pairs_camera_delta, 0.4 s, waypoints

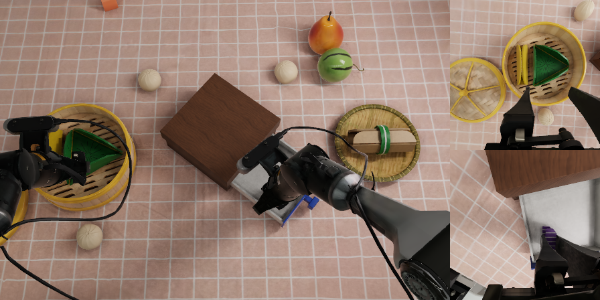R 104 85 931, -9 27 96, 76 -60 24, 18. L -308 33 877, 0 2 100, 100 -5 0, 73. Camera 941, -2 -38 -93

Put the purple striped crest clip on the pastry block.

R: position x=-4 y=-18 z=+1 rotation rx=+1.1 ry=+4.2 rz=+11.2 grip=-6 | L: position x=+18 y=+68 z=-12 rotation rx=-4.7 ry=+0.6 rz=+1.4 grip=+7
